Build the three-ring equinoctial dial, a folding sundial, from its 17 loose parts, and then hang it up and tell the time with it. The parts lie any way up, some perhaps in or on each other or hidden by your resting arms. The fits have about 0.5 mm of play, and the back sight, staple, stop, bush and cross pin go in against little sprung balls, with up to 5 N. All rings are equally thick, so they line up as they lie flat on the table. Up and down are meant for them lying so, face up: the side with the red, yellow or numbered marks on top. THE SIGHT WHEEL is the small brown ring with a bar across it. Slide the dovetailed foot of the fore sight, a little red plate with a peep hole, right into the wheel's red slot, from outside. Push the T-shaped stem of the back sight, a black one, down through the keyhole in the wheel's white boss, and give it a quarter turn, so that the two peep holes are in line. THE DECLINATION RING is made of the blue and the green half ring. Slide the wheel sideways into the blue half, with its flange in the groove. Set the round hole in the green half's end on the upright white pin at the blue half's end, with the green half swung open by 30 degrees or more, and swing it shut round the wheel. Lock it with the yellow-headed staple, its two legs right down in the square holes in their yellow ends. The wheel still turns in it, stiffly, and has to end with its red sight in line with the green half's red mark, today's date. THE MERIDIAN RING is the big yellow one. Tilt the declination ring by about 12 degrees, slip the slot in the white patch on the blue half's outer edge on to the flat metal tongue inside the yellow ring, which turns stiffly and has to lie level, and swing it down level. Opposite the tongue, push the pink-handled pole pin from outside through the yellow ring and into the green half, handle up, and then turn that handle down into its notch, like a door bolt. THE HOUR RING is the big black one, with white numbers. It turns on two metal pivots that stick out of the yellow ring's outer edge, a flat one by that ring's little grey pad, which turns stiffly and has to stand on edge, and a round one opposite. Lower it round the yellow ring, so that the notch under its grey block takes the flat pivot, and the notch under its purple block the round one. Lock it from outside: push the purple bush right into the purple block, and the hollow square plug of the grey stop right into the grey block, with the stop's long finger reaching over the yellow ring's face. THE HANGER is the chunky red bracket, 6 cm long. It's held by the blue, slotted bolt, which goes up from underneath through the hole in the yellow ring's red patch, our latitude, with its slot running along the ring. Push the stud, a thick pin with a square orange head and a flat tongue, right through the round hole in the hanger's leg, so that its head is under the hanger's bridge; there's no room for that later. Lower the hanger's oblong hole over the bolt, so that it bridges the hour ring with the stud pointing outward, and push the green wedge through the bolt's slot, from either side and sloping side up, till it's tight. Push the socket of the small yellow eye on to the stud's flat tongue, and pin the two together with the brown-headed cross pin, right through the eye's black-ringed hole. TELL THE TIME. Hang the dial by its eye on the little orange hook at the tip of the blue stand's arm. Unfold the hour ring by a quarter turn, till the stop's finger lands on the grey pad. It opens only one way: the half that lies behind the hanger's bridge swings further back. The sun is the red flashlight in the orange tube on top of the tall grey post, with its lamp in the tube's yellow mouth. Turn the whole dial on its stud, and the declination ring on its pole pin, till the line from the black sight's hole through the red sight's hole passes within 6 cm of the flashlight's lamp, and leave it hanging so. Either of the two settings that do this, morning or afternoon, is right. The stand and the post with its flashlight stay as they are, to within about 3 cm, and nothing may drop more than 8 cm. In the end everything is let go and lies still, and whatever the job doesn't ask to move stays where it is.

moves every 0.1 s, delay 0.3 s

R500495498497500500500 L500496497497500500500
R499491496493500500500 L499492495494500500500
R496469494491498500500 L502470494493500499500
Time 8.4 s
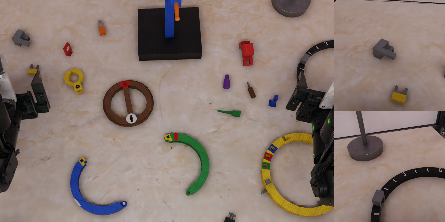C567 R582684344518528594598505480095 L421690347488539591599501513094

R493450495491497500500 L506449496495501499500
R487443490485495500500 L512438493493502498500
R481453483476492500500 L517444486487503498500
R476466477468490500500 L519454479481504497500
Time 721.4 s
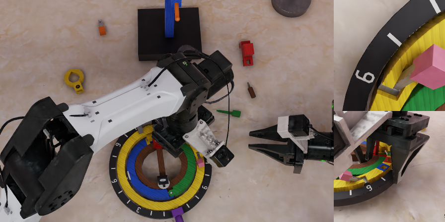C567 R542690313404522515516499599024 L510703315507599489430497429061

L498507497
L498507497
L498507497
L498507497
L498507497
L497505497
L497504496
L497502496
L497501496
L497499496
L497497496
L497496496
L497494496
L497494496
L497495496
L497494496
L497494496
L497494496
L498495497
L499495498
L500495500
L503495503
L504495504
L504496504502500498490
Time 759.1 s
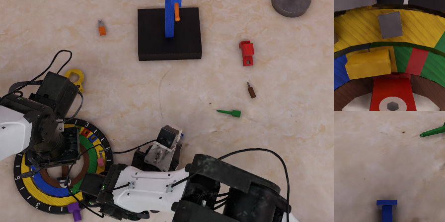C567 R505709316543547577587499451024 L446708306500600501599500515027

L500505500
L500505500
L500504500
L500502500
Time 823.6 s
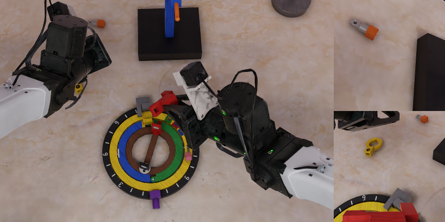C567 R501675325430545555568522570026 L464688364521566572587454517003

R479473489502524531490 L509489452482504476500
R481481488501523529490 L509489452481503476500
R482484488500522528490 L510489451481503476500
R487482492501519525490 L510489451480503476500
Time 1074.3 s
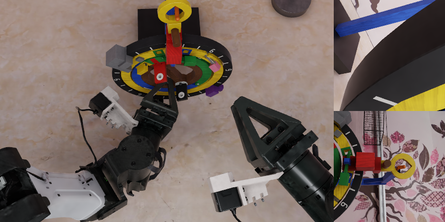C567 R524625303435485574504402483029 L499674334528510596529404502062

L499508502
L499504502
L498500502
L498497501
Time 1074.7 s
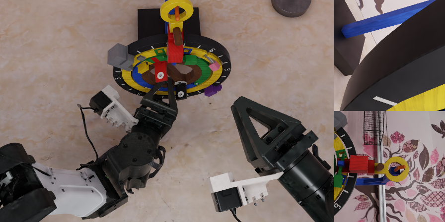C567 R524625303435485574504402483029 L499677335528512595531405503062

L498497501
L498497501
L498498501
L498498501
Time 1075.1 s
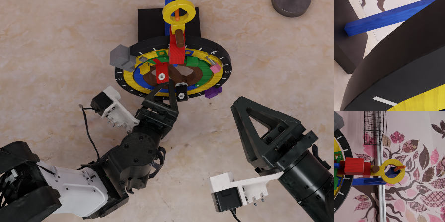C567 R524625303435485574504402483029 L499678335528513595532405503062

L498499501
hold
hold
hold
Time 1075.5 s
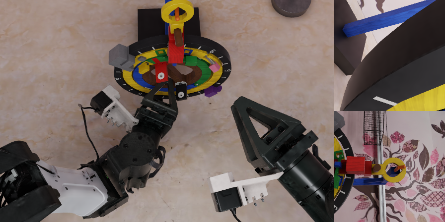C567 R524625303435485574504402483029 L499677335528512595531405503062

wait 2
L499504499
L499507499
L499508499
L499511499
L498510499
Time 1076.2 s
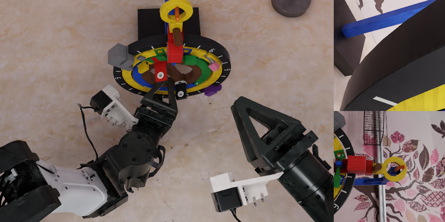C567 R524625303435485574504402483029 L499677336528511595530405502062

L498509499
L498508499498500502490
L498509498
L497509498
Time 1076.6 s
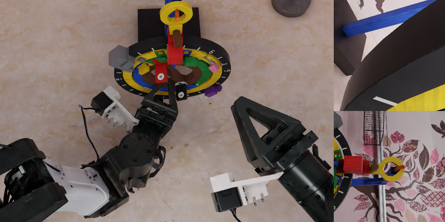C567 R524625303435485574504402483029 L499678336528511595530405502062

L497509498
L498509498
L497509498
L498509498
L498508499
L499506499
L499505499
L499505499
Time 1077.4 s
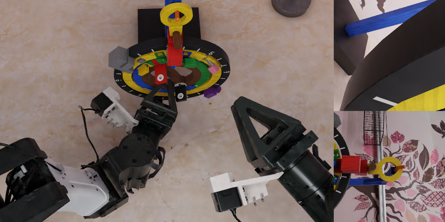C567 R524625303435485574504402483029 L499679336528511595531405502062

L499505500
L499505500
L499505500
L499505500
L499504499
L499504499
L499504499
L499504499
L499504499
L499504500
L500504500
L500504500
L500504500
L500504500
L500503500499500501520
L500503500499500501520
L500503500500500501514
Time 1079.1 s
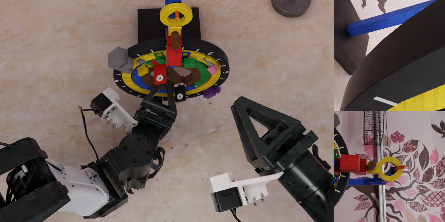C567 R524625303435485574504402483029 L499679336528512595530405503062

hold
hold
hold
hold
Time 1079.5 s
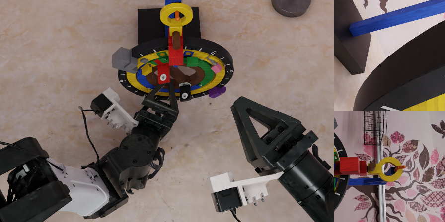C567 R524625303435485574504402483029 L499680336528512595531405503080

hold
L499498495
L499496491
L498496488
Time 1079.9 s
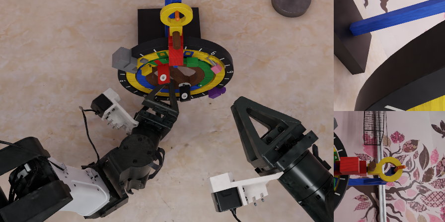C567 R524625303435485574504402483029 L499681336528512595531405503080

L496496487
L494494480
L493492476500498499500
L492490472
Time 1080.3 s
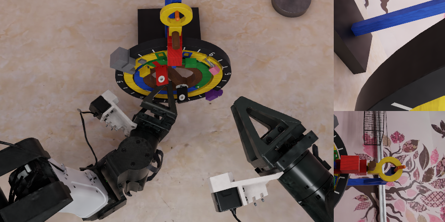C567 R524625303435485574504402483029 L498681334528512595531405503080

L493490473
L493491477
L493491481
L495490487501498498500
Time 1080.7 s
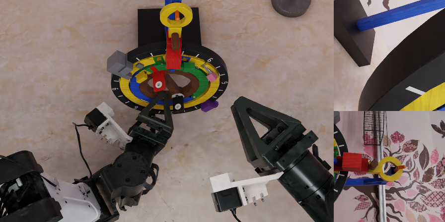C567 R524625303435485574504402483029 L496681327529513595533406503081

L496490489501498497500
L497489490501499497500
L498490489501499497500
L498490489501499497500
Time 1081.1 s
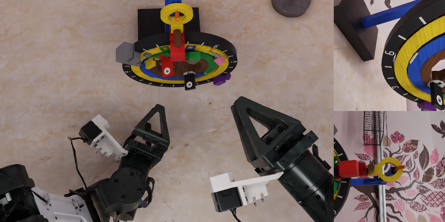C567 R524625303435485574504402483029 L494681321528514595534406504081

L498490489501499497500
L498491489501499497500
L498491492501499497500
L499491495501499497500
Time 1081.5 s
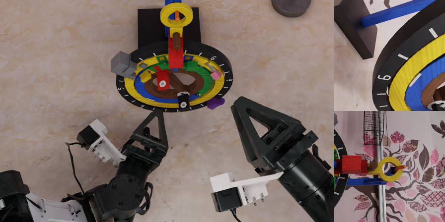C567 R524625303435485574504402483029 L494680319528514595534406503081

L499491497501499497500
L499491497501499497500
L499492497501499497500
L499492497500499497500
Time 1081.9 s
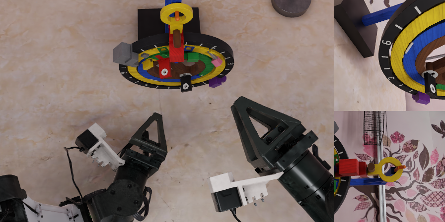C567 R524625303435485574504402483029 L493680317528513595534406503081

L500493498
L500496499
hold
hold
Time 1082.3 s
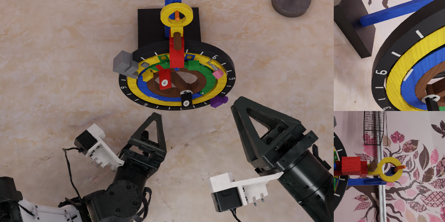C567 R524625303435485574504402483029 L493678317528512595532405503081

hold
hold
hold
hold
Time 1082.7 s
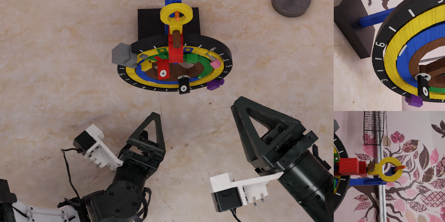C567 R524625303435485574504402483029 L493678316528513595532405504081

hold
hold
hold
hold
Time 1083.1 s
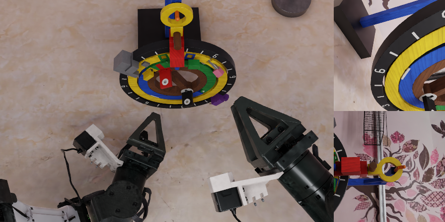C567 R524625303435485574504402483029 L493678316528513595532405504081

hold
hold
hold
hold
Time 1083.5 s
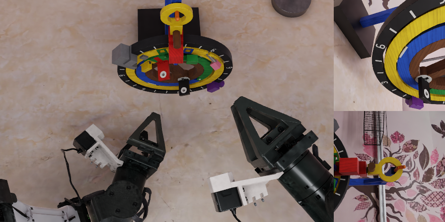C567 R524625303435485574504402483029 L493678316528513595532405504081

hold
hold
hold
hold
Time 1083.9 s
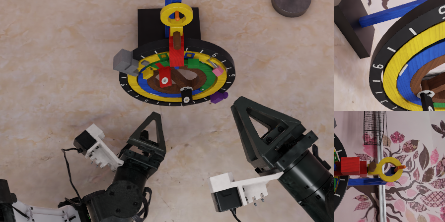C567 R524625303435485574504402483029 L493678316528513595531405504081

hold
hold
hold
hold
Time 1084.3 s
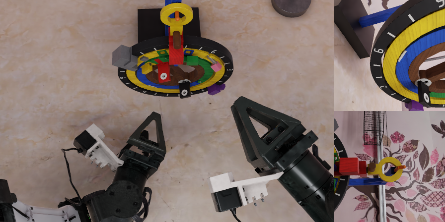C567 R524625303435485574504402483029 L493678316528513595531405504081

hold
hold
hold
hold
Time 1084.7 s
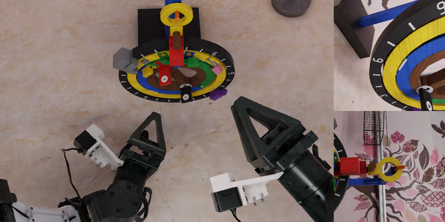C567 R524625303435485574504402483029 L493678316528513595531405504081

hold
hold
hold
hold
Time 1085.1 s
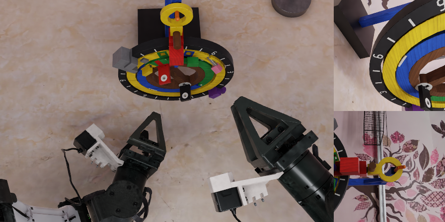C567 R524625303435485574504402483029 L493678316528513595531405504081

hold
hold
hold
hold
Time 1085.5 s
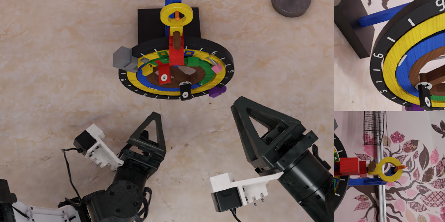C567 R524625303435485574504402483029 L493678316528513595531405504081

hold
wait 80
R501506501494500498500 L500499501501498505460
R501511501488500495500 L500497503502497511460
R502510498481500493500 L503491505504494516466
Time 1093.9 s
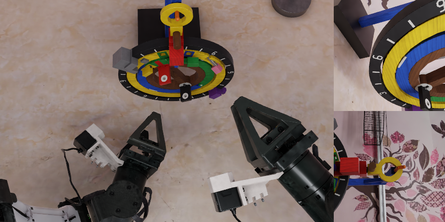C567 R524625303435485574504402483030 L493678316528513595531405503081

R504503495478500493500 L503488506504492521486
R506503492475500493500 L503485507505490524493
R506510492473501491500 L501485508505489526500
R506518493470501489500 L499485508505489528500
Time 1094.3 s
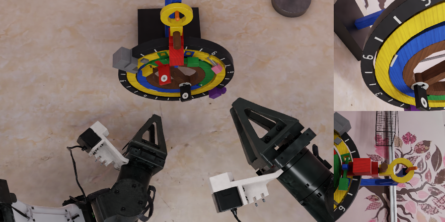C567 R524627304434493575500400491030 L495676317527512596536407502035

R507521493469501488500 L499486507505489528500
R508520492469501488500 L499487507505489529500
R509518490470501489500 L500488507505488530500
R509515489472501490500 L501490507504488529500
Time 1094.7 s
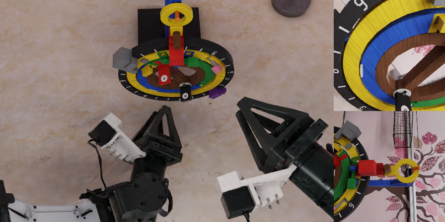C567 R525622301433514573496401514030 L499669320517509598555417498028

R508514490475500491500 L501492506503489527500
R507512490479500493500 L499493505503491522500
R506511491484500495500 L498495504502492519500
R505509492488500496500 L499496503502493516500
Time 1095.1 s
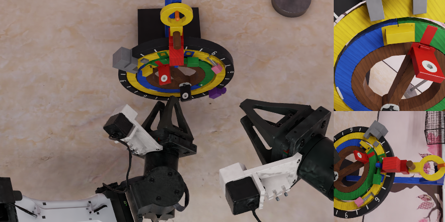C567 R527622299436537568488408538030 L502663322507505600573432498028

R505506494490500497500 L500494503502494513500
R504503496492500498500 L501494503502494512500
R503502496494500499500 L501495503502494511500
R502502496496500500500 L502496504502495510500
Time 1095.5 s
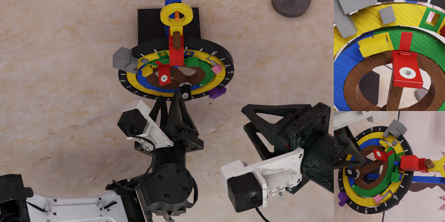C567 R528624298438548562484415550030 L503661323501502600584445500028

R502501496497500500500 L500499502501496507500
R502500497 L499500501500497505500
R501499497 L498501501500497503500
R501499499 L498501501
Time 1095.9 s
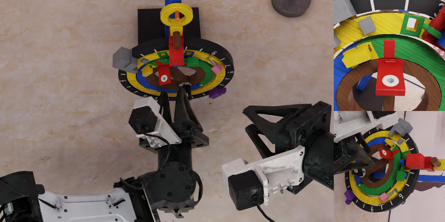C567 R528625298439551561483417553030 L504659324498499600588453502028

L498502501
L499503501
L499503501
L499502500
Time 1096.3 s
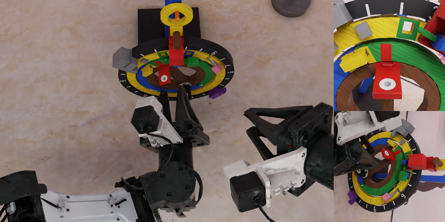C567 R528625297439553559483418555030 L504658324496498600590455503028

hold
hold
hold
hold
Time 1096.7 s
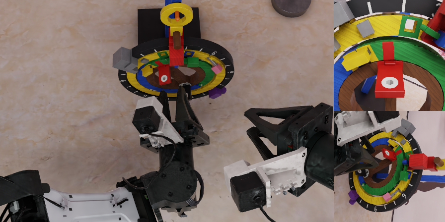C567 R528625297439553559483418555030 L503658324495499600590456504028

L499500509500501499500
L499500516
L500500515
L499500518501501499500
L501501517
L501501514
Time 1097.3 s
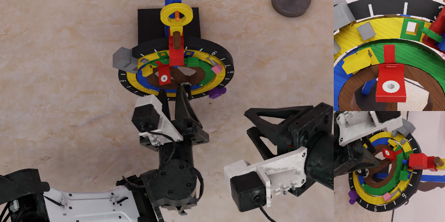C567 R528625297439553559483418555030 L503658326494498600590456505028

L501499513
L502498511500503498500
L502499510
L502500510
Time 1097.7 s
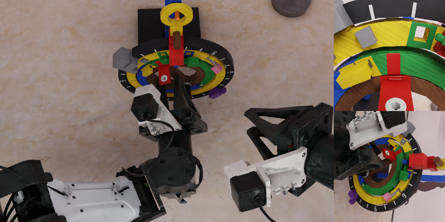C567 R528625297439553559483418555030 L502659330493498600590456506028

L501501511
L501501510
L501502511
L501502511
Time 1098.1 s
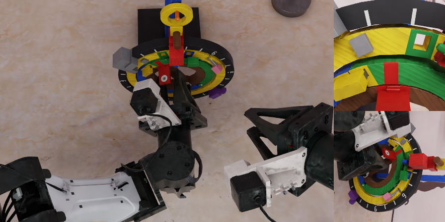C567 R529625297439553559483418555030 L502658332494498600589455505028

L501503509
L501502507500501500472
L502502505500501500472
L501502504500501500483
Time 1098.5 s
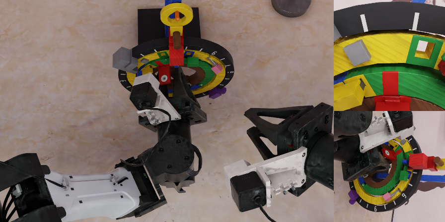C567 R529625297439553559483418555030 L502658334494498600589455504028

L500502504500501500483
L500502503500501500483
L500502503
L500502502
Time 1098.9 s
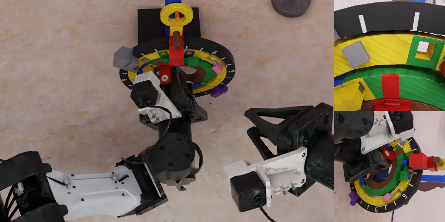C567 R529625297439553559483418555030 L503658335494498600589455504017

L500502501
hold
hold
hold
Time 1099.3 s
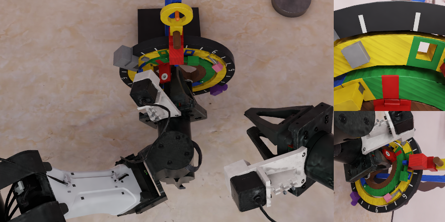C567 R528625297439553559483418555030 L503658336495498600589454504017

L499502500499500500514
L499501500499500500511
L499501500499500501510
hold
hold
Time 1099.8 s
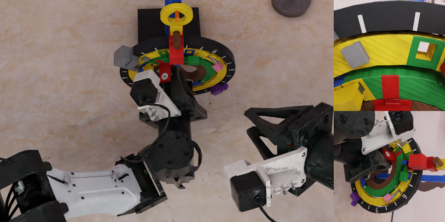C567 R528625297439553559483418555030 L503658336495498600589454504023

hold
L501498491
L501498483
L501498475
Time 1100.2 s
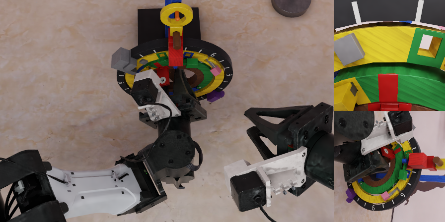C567 R528625297439553559483418555030 L503659336495498600589455504028

L501496471
L499491478502498497500
L496487481502497496500
L494487483502497496500
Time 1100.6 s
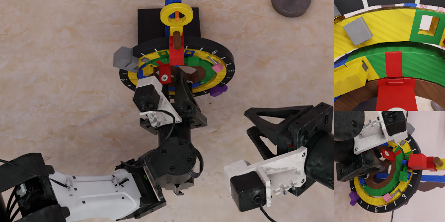C567 R528625297439553559483418555030 L504661333497500600591458503028

L495489482502498497500
L496489484502498497500
L496489486502498497500
L496489486501498497500
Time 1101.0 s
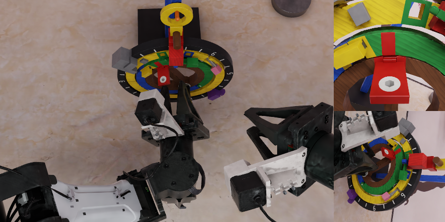C567 R528625297439553559483418555030 L504661328496500600590457503028

L496490485501498498500
L497490485
L496492487
L496492490
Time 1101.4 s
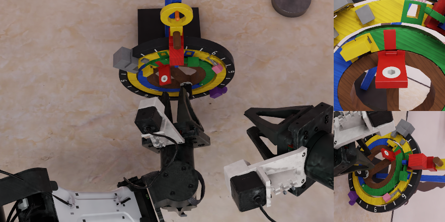C567 R528625297439553559483418555030 L504661325496499600590457503028

L495491492
L496491494
L496491494
L496491494
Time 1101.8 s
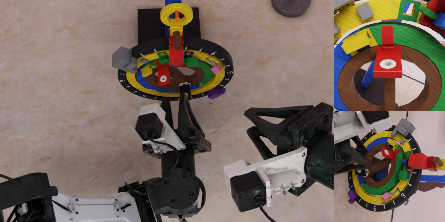C567 R528625297439553559483418555030 L505661322496499600590457503028

L497491494
L497492495
L498494497
L498498499
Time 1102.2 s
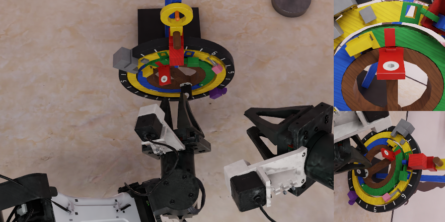C567 R528625297439553559483418555030 L504660322496499600590456503028

hold
hold
hold
hold
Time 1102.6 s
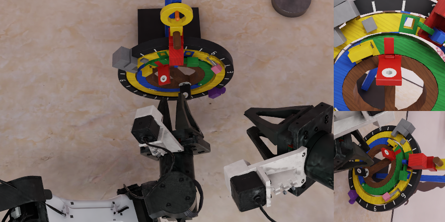C567 R528625297439553559483418555030 L504658321495498600589455504028

hold
hold
hold
hold
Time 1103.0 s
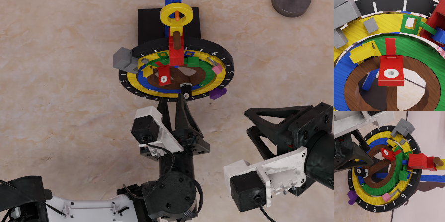C567 R528625297439553559483418555030 L503659321494498600589455504028

hold
hold
hold
hold
